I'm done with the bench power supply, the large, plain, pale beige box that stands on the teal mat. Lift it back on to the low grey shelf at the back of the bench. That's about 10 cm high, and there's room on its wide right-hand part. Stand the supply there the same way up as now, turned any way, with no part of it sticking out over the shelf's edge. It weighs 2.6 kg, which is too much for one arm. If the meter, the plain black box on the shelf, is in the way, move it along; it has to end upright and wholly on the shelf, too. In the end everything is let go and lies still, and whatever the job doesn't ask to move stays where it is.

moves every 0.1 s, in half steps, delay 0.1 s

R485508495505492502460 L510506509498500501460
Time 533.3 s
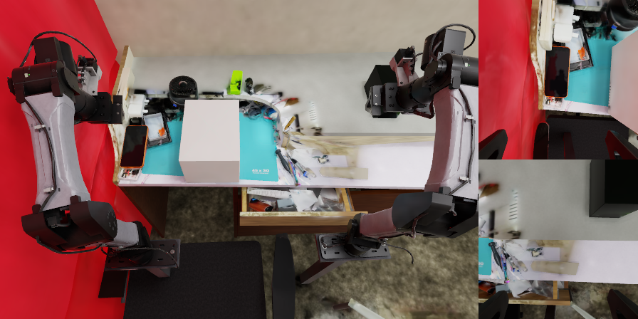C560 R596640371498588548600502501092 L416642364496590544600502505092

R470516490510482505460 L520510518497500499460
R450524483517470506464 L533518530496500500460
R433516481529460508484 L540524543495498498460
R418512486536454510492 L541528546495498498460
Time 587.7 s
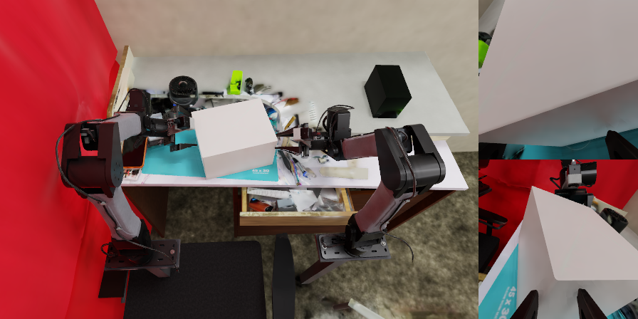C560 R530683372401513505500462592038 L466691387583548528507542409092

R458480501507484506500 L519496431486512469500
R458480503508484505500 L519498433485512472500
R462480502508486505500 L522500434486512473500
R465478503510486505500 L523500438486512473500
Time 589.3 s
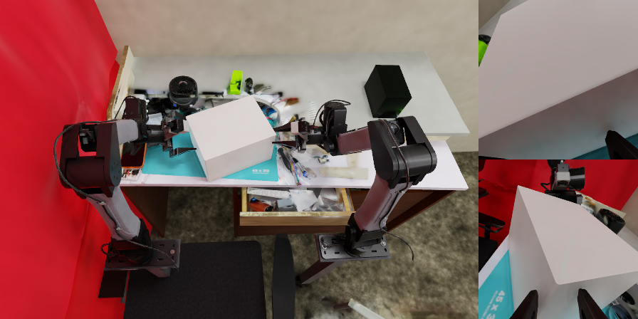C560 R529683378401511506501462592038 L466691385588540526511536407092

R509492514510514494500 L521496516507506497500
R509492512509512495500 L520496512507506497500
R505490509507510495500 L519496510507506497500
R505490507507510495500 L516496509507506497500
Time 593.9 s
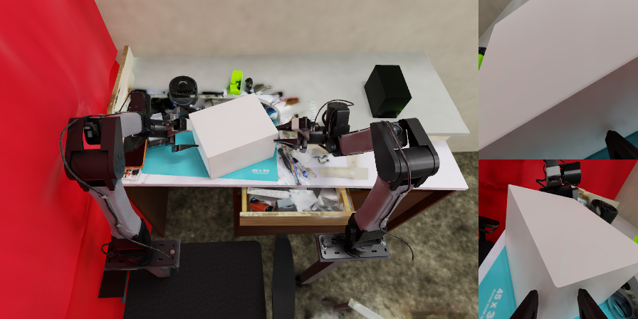C560 R530683379402513512507469595038 L468691388589540522502544410092

R480488465504478509500 L493502477500498504500
R482490470504480509500 L492500479500496504500
R486490475505482507500 L490500480500496506500
R488492481505484507500 L491498482500496506500
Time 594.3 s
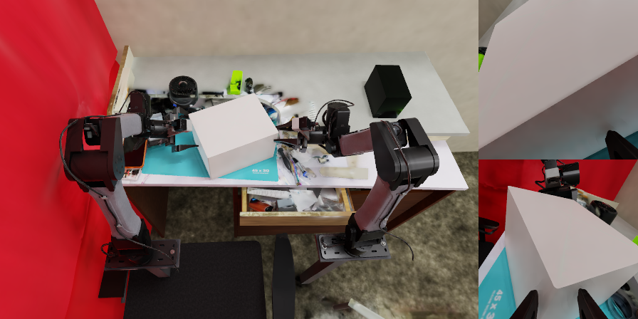C560 R530682379401513512507468595038 L468691388589540523503545411092

R489492483505486507500 L491498482500496506500
R488492481502486506500 L491498482500496504500
R488492481505486507500 L493498481
R488492481505486507500 L493498481
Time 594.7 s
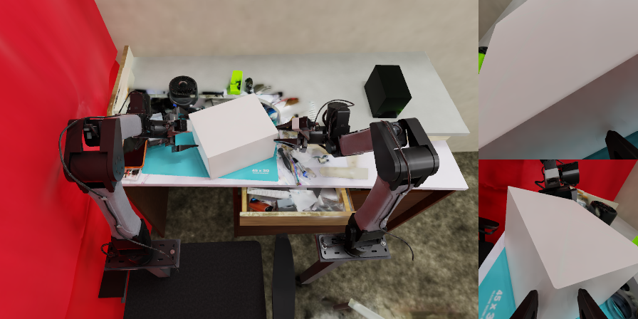C560 R530682379401513512507468595038 L468691388588541524503546411092

R488494481505486507500 L493498481
R489494483504486505500 L493498481
R489496483502486506500 L493498481
R488496481502486506500 L493498481
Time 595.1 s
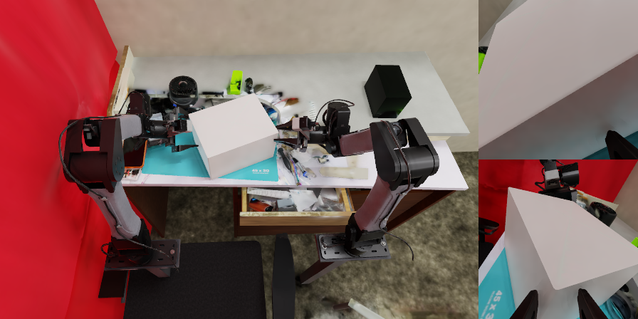C560 R530682379401512511507468594038 L468691388588541525503546411092

R488496481502486506500 L493498481
R489496483502486506500 L494500485
R489498483501488504500 L496500489
R489498483501488504500 L496500491
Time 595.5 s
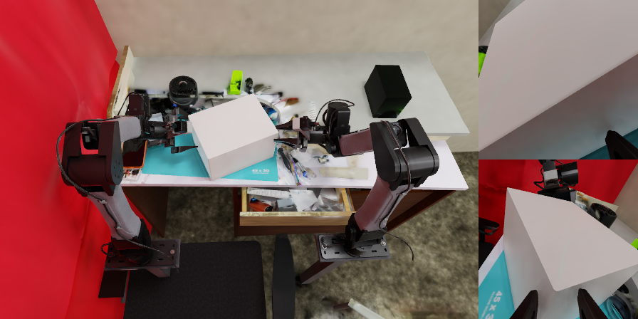C560 R530682379401512511507467594038 L468691387587542526504547412092

R489498483501488504500 L496500491
R489498483500488504500 L496500491
R489498483500488504500 L496500491
R489498483501488504500 L496500491
R489498483501488504500 L496500491
R489498483501488504500 L497500493
R489498483500488504500 L497500493
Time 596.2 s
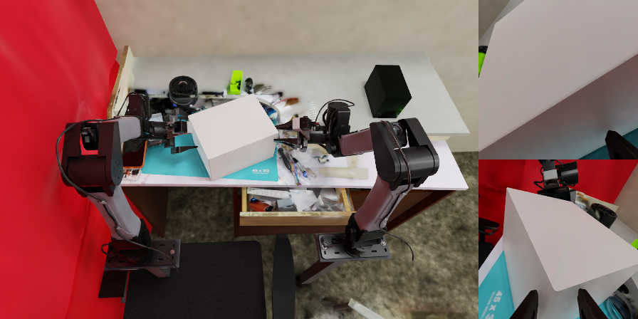C560 R530682379401512511507467594038 L467691386587542526504547412092

R489498483500488504500 L498502494
R489498483500488504500 L498500494
R489498483501488504500 L498500494
R489498483501488504500 L498500494
R489498483501488504500 L498500494
R489498483500488504500 L498500494
R489498483500488504500 L498500494
R490498485500488504500 L497502497
R490498485501488504500 L497502497
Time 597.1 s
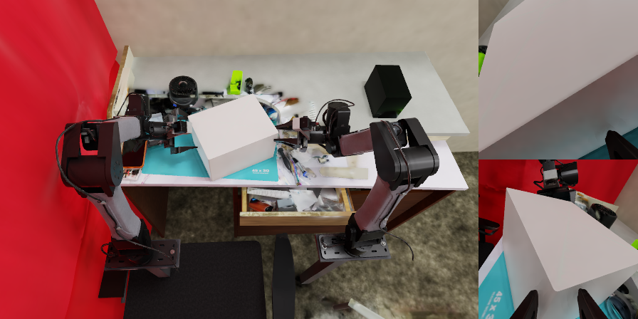C560 R530681379401511511506467594038 L467690386587542525503546411092

R490498485501488504500
R490500485500488504500
R490500485500488504500
R497498493498490505500 L499504503502504499500
R503498503497492503500 L501506508506506498500
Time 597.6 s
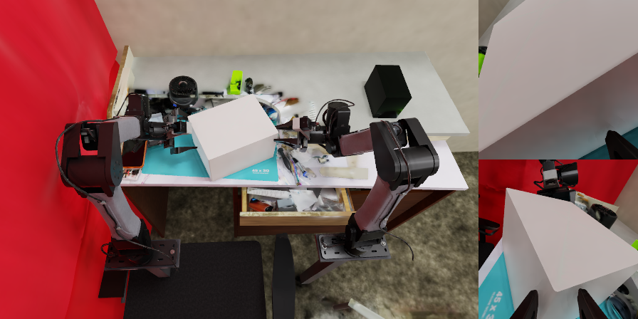C560 R530681379401511510506467594038 L467690385587542525503546411092

R503496503495492504500 L504504509507508497500
R501496502493494505500 L506500510509508496500
R486508490493492503500 L526492505512514491500
R474522482491488499500 L545486500513522484500
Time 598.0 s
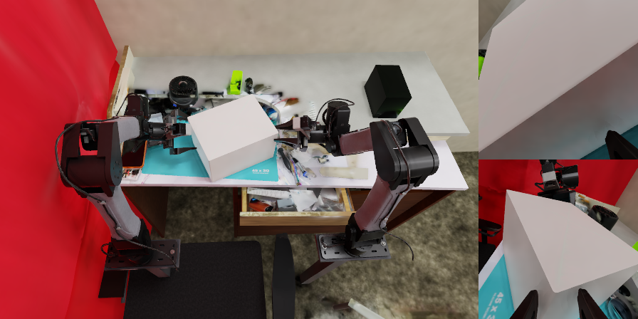C560 R530681379401511509505468595038 L467690385588541524501549413092

R468508472497482503500 L551488493509524484500
R461494459502472506500 L554490486506524483500
R452482448508464510500 L557494480502524484500
R443470434511456513500 L565496473502528482500
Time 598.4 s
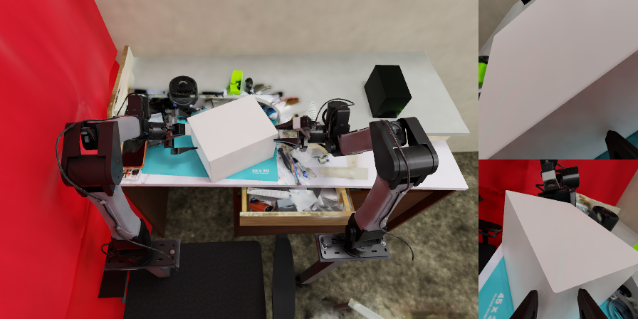C560 R530681379401510509505468595038 L468689385589539523501550413092

R439454429518452514500 L568490465500530478500
R435438424527448515500 L573486457499532475500
R429424420532446518500 L562492461501528476500
R423410416535444519500 L551498466502524478500
R424410418535444519500 L553498465503524480500
R423406416534444517500 L552488469507522478500
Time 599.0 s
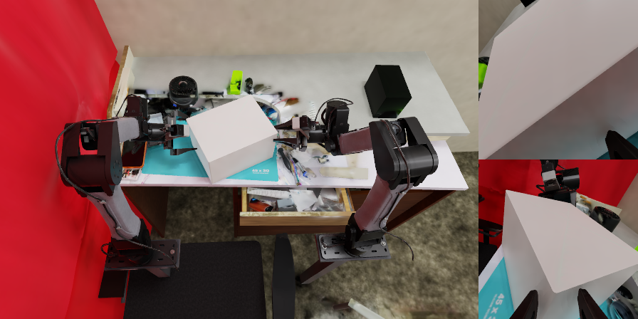C560 R529681379401511507503468595038 L467689384590536523502550413092

R427408416532446518500 L556488472507522480500
R426406413532446518500 L555480475512524480500
R423406412531448518500 L553472477517524478500
R426410413530448516500 L553472477516524481500
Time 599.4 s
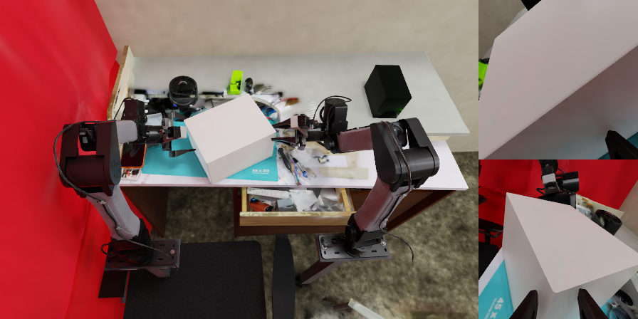C560 R527679378401511506502466594039 L466689383591533524504551414092

R424408413530448516500 L552464478519524478500
R422408414527448515500 L550460474520524475500
R425412415527450515500 L553460476519524478500
R500500500500500500500 L500500500500500500500
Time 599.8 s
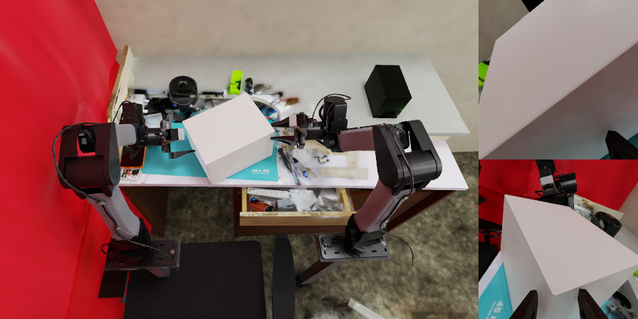C560 R528678379401513508503466594038 L466689381593528524506553415093

R500500500500500500500 L500500500500500500500
R496498501
R501498504
R501498504 L500500504
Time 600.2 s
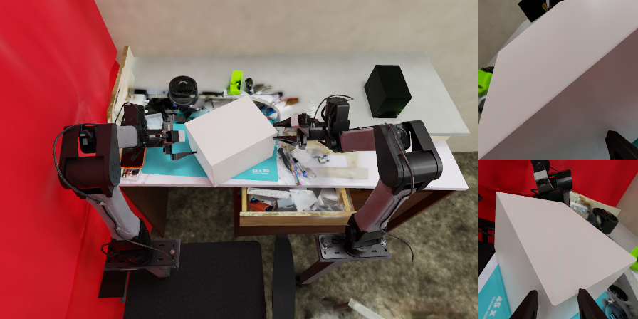C560 R529678379401513509504467594038 L467689380593527523505553415092

R507500502 L491502505
R513502501 L486504508501498504500
R515510499 L483510511505496507500
R514518497 L483514513505494509500
R513526495496502500500 L487518516507492512500
R510534494494502500500 L487522518508490514500
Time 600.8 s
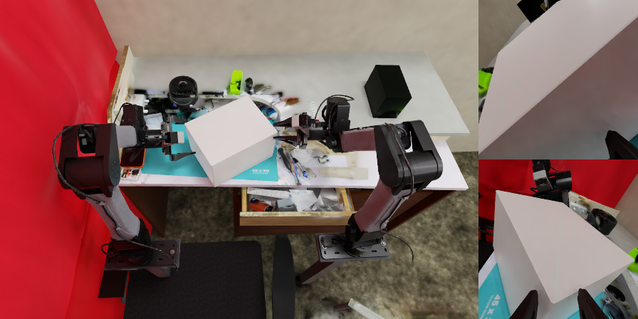C560 R529678379401513509504464593038 L466689380593528523504555416092

R506536493494502500500 L489524517508490514500
R502534499 L492526518508490514500
R489530487492494501500 L499518524510490515500
R475526475489484504500 L502510533512490515500
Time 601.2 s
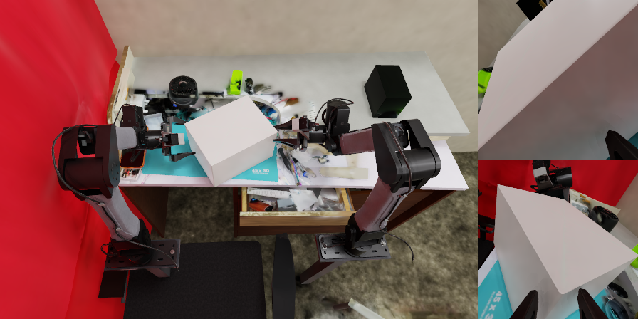C560 R529681379401512509504464593038 L466690380592529525504558418092

R472522459487478505500 L499502543515488516500
R467516446486474508500 L497498553518486514500
R469518446486474508500 L493498550515486511500
R469520446486474508500 L491498550514486510500
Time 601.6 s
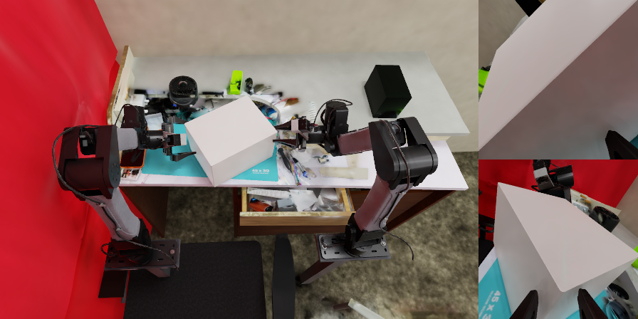C560 R529682379401511509504463593038 L466690381592530526504559419092

R467520442486474508500 L490498553514488510500
R468520439486476508500 L490500553515488507500
R468520437486476508500 L490500553515488507500
R467520436486476508500 L491502555515488505500
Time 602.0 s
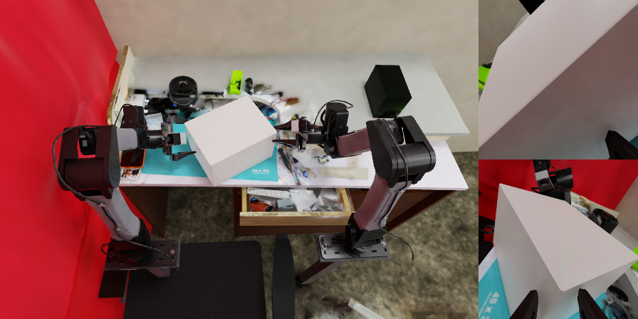C560 R529682378401509509505462592038 L466690382591531528505559419092

R468518437486476508500 L494504552514490503500
R468516439488476507500 L495504549514492503500
R475512452487480505500 L499506537511494502500
R479510463488484502500 L501508525508494503500
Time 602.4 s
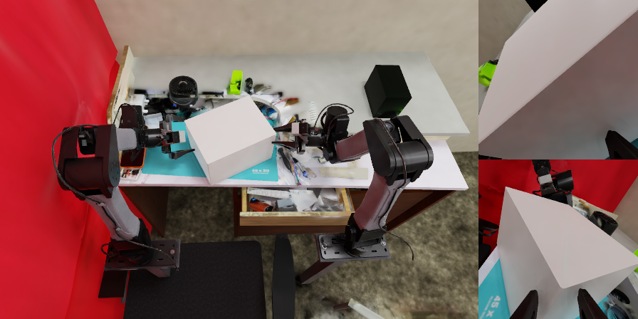C560 R528682377401507509506462592038 L465690384591530530507559420092

R480510465490484502500 L502508523508496503500
R485508472490488502500 L505510518505496502500
R489508476489490500500 L505512513
R491508482489492500500 L505512509501496502500
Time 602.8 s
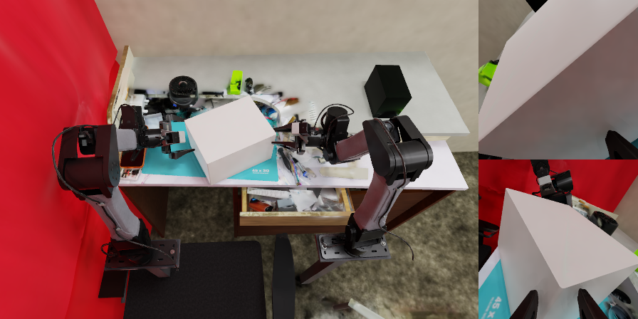C560 R528682377401507509506463593038 L465691383591529530507560421092

R492508484491494499500 L505510509
R495506487491496499500 L506510504
R497506493491498499500 L506512500496498501500
R500506496491500499500 L507512495
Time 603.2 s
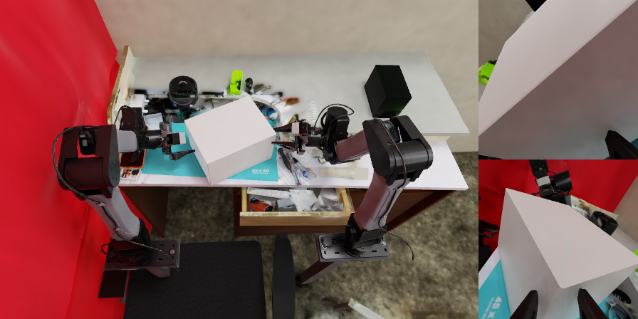C560 R528682377401507509506463593038 L465691383591529531508560421092

R500506496491500499500 L507512497
R500506496491500499500 L507512497
R500506496491500499500 L506512500
R500506494491500499500 L506512500
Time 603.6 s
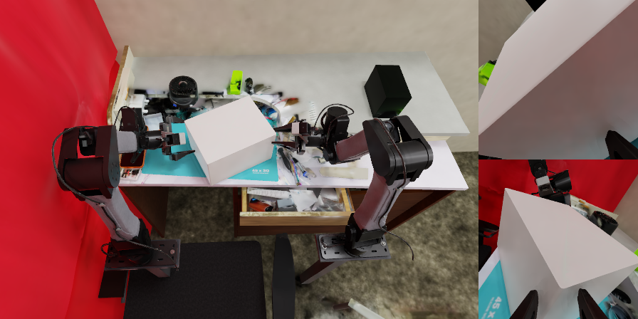C560 R528682377401507509506463593038 L465691383590529531508560421092

R500506496491500499500 L506512500
R500506496493500498500 L506512500
R500504496493500498500 L506512500
R500504496494500500500 L506512500
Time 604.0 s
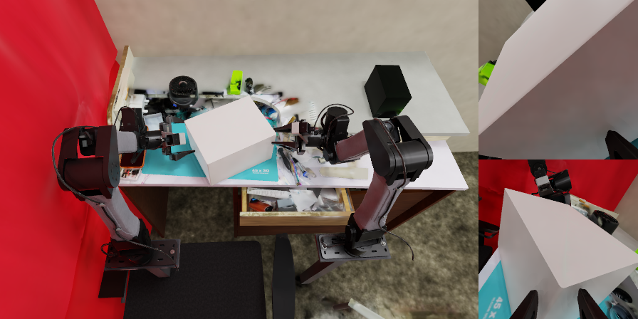C560 R528682377401507509506464593038 L465691383590529531508561421092

R499504496 L506510500
R499502496 L506510500
R499502496 L504510500
R499502496 L506510500
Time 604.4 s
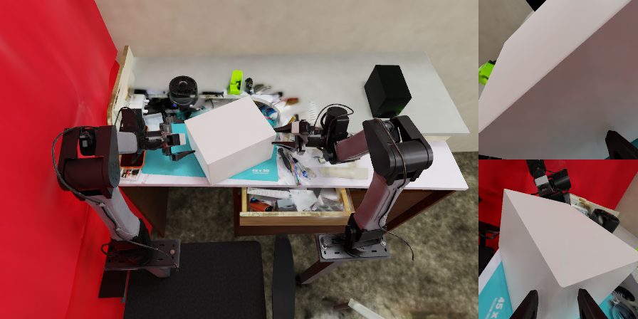C560 R528682377401507509506466594038 L465691383590529531508561421092

R499502496 L506510500
R499502496 L506510500
R499502496 L504510500
R499502496 L504510500
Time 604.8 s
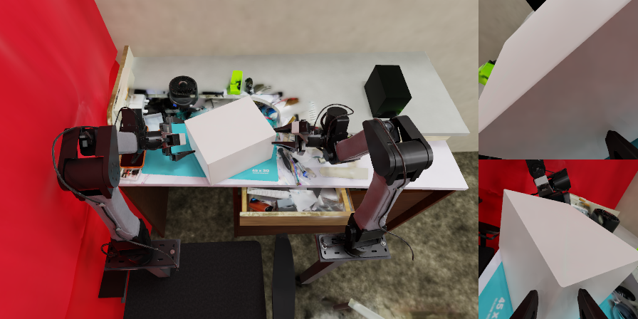C560 R528682377401507509507467594038 L465691383590529531508560421092

R499502496 L504510500
L504510500
L504508500
L504508500
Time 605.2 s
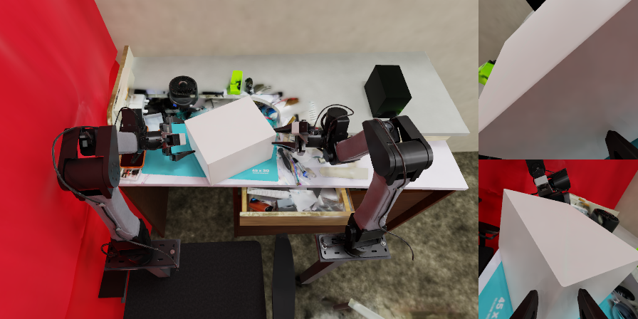C560 R528682377401507510507466594038 L465691383590529531508560421092

R497502499500500504500 L500508506504502500500
R498504501499502509500 L495508515512504498500
R501506497501504513500 L497510510516504498500
R502510495499504513500 L498512507520506497500
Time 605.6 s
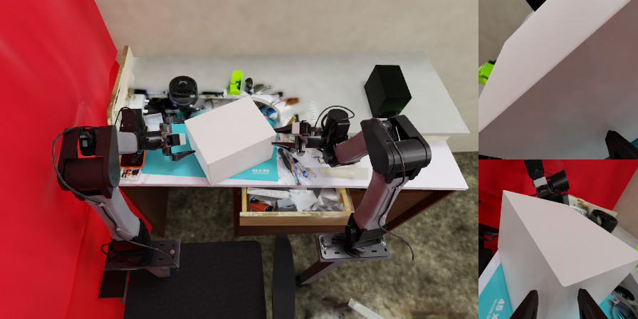C560 R528683377401504511509465593038 L465691383591528531508561421092

R491512493493498509500 L513506499520512497500
R477516491487494505500 L526502490519518493500
R471506479493484503500 L532500483514522492500
R462496467501478502500 L536498478514524491500
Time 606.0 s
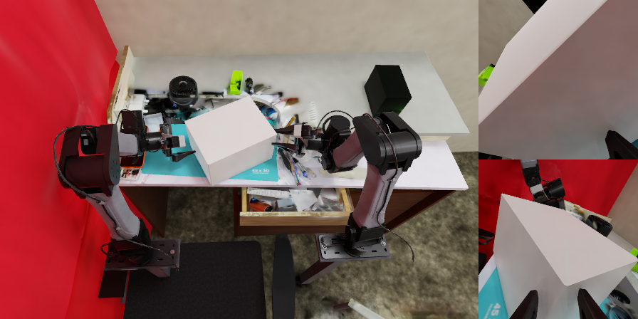C560 R528682376401499512512464593038 L465692382591526531508564424092

R455484455509470501500 L541496472513526489500
R449474445516464502500 L547494465512530487500
R446462443523462504500 L549500455507530485500
R444450442529460504500 L551506448504532481500
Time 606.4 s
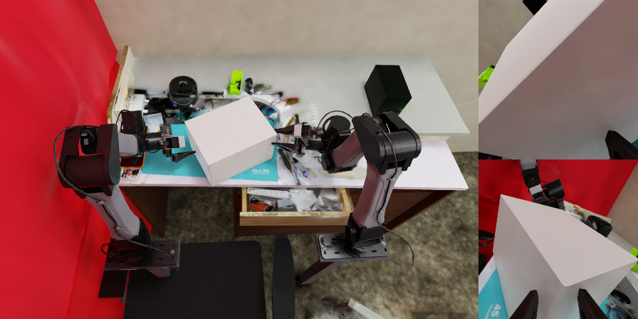C560 R528682376401499512512464593038 L465692382592525531508564424092

R438440438536458504500 L545504451505530481500
R432428434538456505500 L540502459508528482500
R429422433540456504500 L536494465512526480500
R427418432540454504500 L533488468517526478500
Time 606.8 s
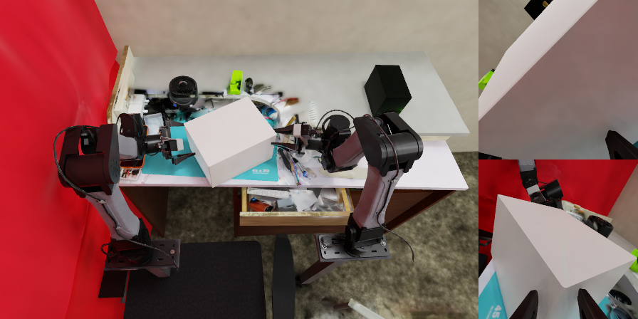C560 R528681376401500512511464593038 L465692380593521530510566425092

R424416430539454502500 L531484469522524479500
R422416431537454501500 L527480470524524480500
R423418429535454502500 L527484470523522483500
R425422426532454501500 L527486470522520485500
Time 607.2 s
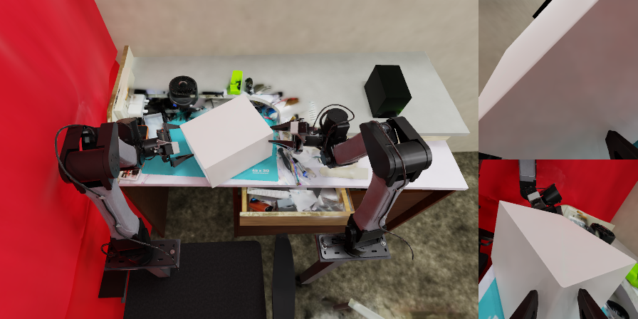C560 R524675374400502508506460591038 L463692379594512532516567428092

R423422427533454502500 L523482472523516487500
R422422425533454502500 L522480472522514490500
R418424424530454501500 L522468468519516493500
R415426428530456499500 L523458465516518498500
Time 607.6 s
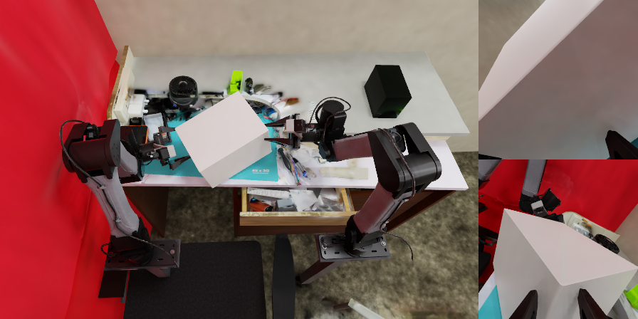C560 R520669372400505501499454589039 L460692378593506536523567429093

R409432430526458496500 L520452462513518499500
R409440434521462494500 L517446461513518499500
R407460437514466491500 L515450460508518499500
R407478441508468486500 L513452461506518498500
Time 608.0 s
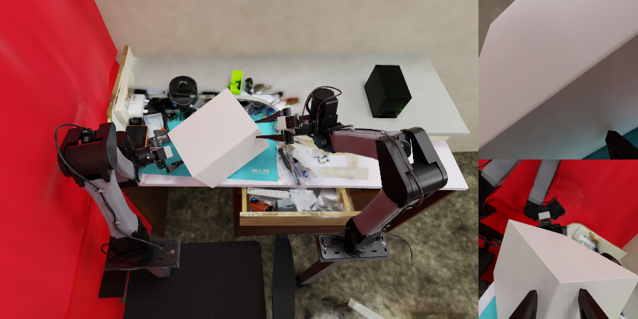C560 R512661369401508491488447584039 L457693375590509542529559425093

R410494444502472482500 L509458462502516495500
R412508450497474480500 L508466465499516492500
R418518452494478479500 L504474471499512492500
R423528456489480476500 L499480475498508490500
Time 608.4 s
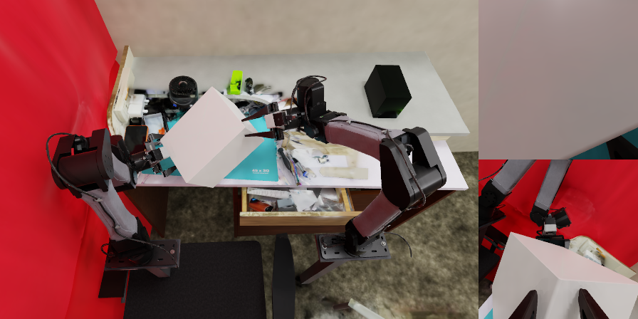C560 R503654364403512481477443579039 L454694372588512546535550421093

R431536464489484476500 L494482479498506490500
R438542472486488475500 L492484484496504489500
R447546479486492475500 L491488488496502491500
R456548487486496475500 L488492492494498490500
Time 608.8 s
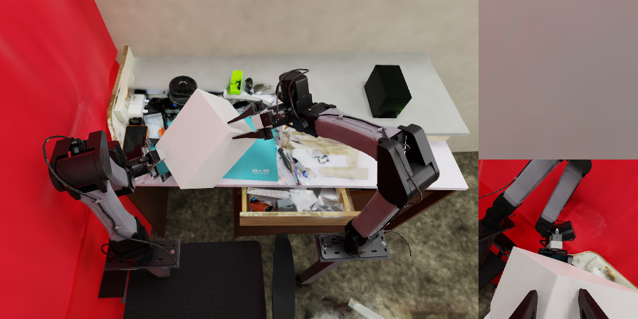C560 R495651359405514471468442575039 L451697370585514550541542419093

R462550491486498475500 L488498496495496491500
R466548496487500477500 L485502501493494492500
R474550499485502478500 L487500505495496493500
R480550503487504477500 L488498507498496494500
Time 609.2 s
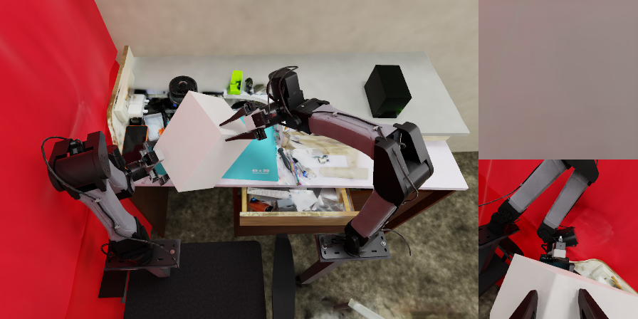C560 R491649356407515467464443574039 L450698368584515553545536418092

R486548509488506479500 L489492511
R492544512489506483500 L490488512506498498500
R495538515490506485500 L490486514508500499500
R496534517492506486500 L491484516509500501500
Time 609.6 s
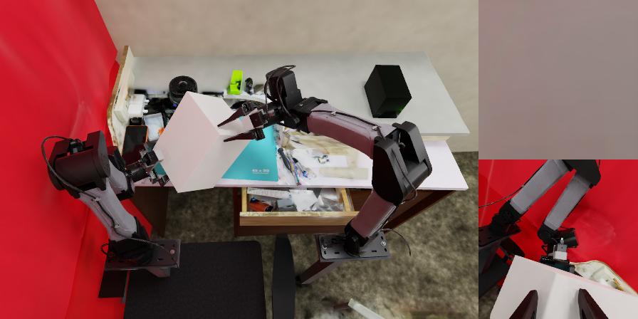C560 R490649356407516466463443573039 L450699368584515553546534418092

R496528519493506488500 L491482516511500500500
R496526519493508488500 L491482516511500500500
R498524518494506490500 L491482516511500500500
R498520516495506491500 L491482516511500500500
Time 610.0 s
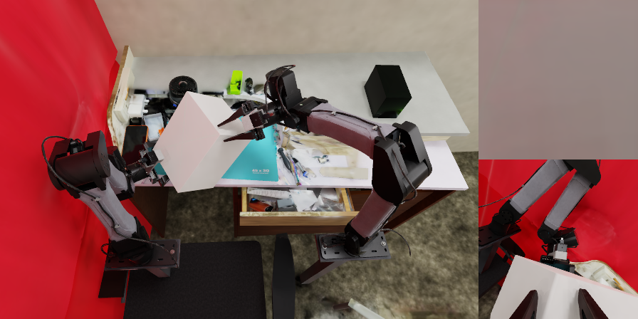C560 R490649356407516466463443573039 L450699368584515553546534418092

R498522516495506491500 L491482516511500500500
R498522516495506491500 L491482516511500502500
R498522516494506490500 L491482516511500502500
R498522516494506490500 L491482516511500502500
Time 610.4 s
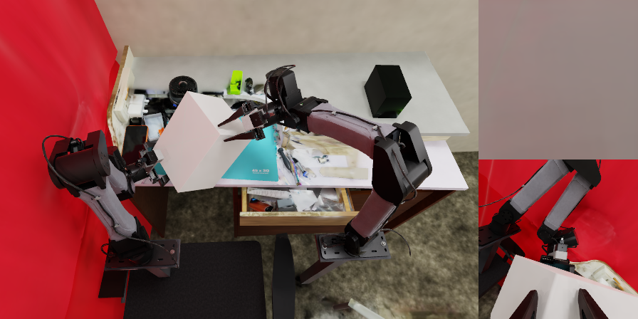C560 R490649356407516466463443574039 L450699368584514553546533418092

R498522516494506490500 L491482516511500502500
R498522516495506491500 L491482516511500502500
R497522514495506491500 L491482516512500504500
R497520514495506491500 L490482514512500504500
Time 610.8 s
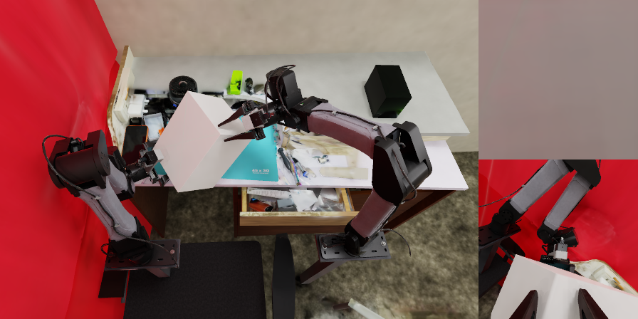C560 R490649356407516466463443574039 L450699368584514553546533418092

R497522514495506491500 L490482514512500504500
R497522514495506491500 L492482514512500504500
R497522514495506491500 L492482514512500504500
R497522514495506491500 L492482514512500504500
R496522512495506491500 L490482514512500504500
R495532504495506491500 L498482505511500502500
R492544497495506493500 L504482494511500502500
R491556486497506497500 L510482486511500502500
R488568481496508500500 L517480476511500500500
R485572478493508498500 L521478477512504498500
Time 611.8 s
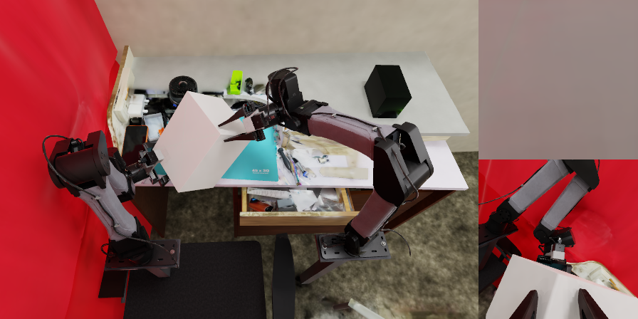C560 R491650356406513468468437571039 L450699368582515556549534419092

R482578475488508496500 L524474478516506496500
R481574477482506492500 L525472486516510496500
R484574480480506486500 L525468493518514497500
R486572486476506481500 L528466496516516498500
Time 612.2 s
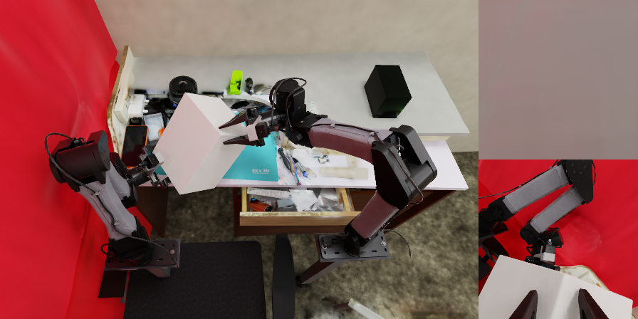C560 R490650355404506471475430567039 L450699367580513558552533421092

R489570487475506480500 L531466497516518498500
R492570490475506480500 L533464498519522499500
R495568493475508480500 L538462498520526501500
R499568496474508478500 L543460501522528500500
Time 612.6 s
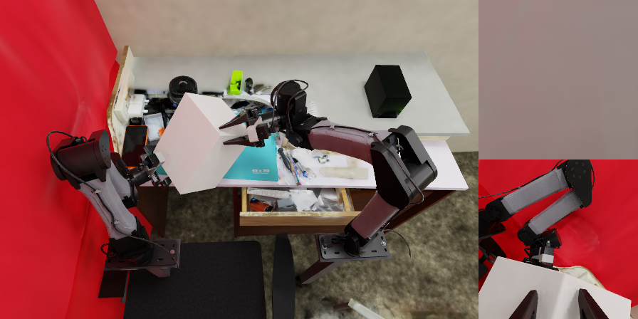C560 R491650354404505472476430567039 L451699367581513558551533421092

R502568499472510478500 L547458499523530500500
R505568502472510478500 L549458499524532501500
R506568504472512478500 L551456498526536501500
R507568506470512477500 L553456499526538501500
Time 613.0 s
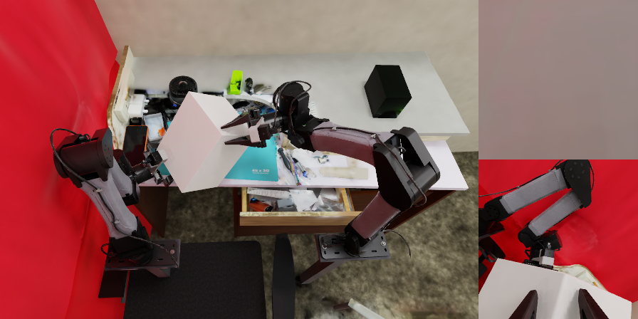C560 R492650355404505474478430568039 L453699369583514555548532419092

R507568508470514477500 L555456498528538500500
R508566510470514477500 L557456498528540500500
R509568512470514477500 L559454497528540500500
R509568512468514478500 L559454497527540498500
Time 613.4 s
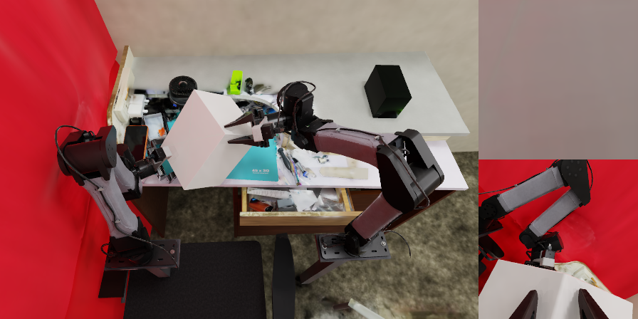C560 R494649356403505477480430569039 L457699372585514550544533416092

R509566514468516478500 L558454495529540497500
R509566512468516478500 L558452495529540497500
R509566514468514478500 L556452496529538497500
R512566515468514478500 L557452498530538499500
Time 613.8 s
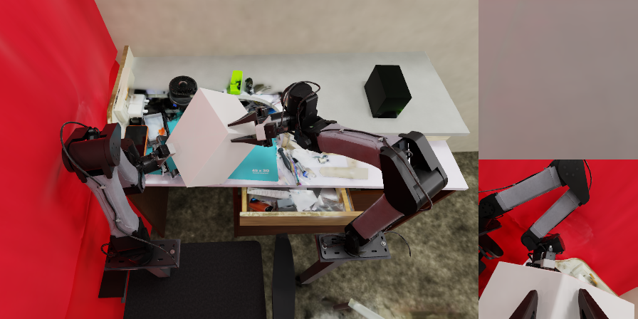C560 R496649356402505479481431570039 L460699374588513545539535414092

R512564515469514480500 L558450499530538499500
R514564514469514480500 L556450500529536497500
R511562513469514480500 L556450500529534497500
R511562513469514480500 L554450501529534497500
